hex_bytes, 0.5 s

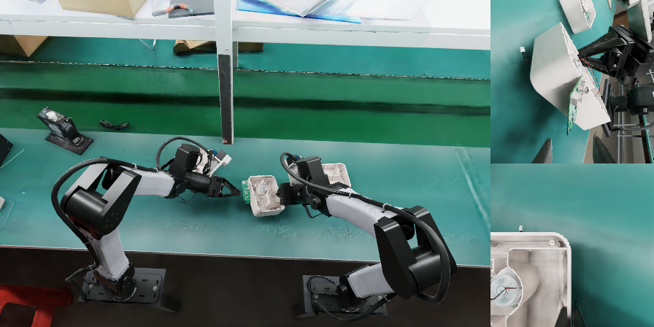R 123 836 388, -45 80 39, 89 39 24, 3. L -20 811 377, 93 35 -11, 28 -87 -40, 31. Camera 884, 1 86 51, 100 -1 0

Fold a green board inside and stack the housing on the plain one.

800800800800800800FFF85A7ED89D80C7DF86AA98
